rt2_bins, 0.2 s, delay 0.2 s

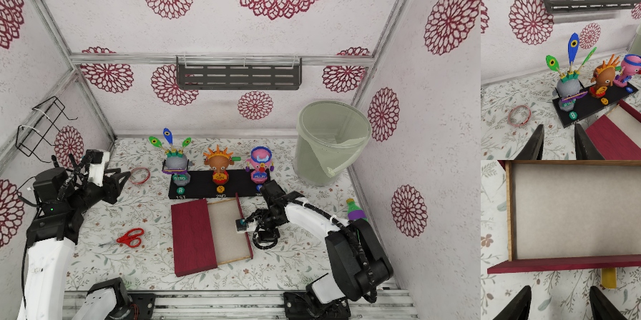R 216 -121 60, -2 44 -90, 98 19 7, 59. L 298 286 306, 87 -37 -34, -39 -92 1, 30. Camera -134 -58 887, 64 -1 -77, -1 -100 1

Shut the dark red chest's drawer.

0 125 144 128 128 128 127 98 128 128 128 128 128 128 174
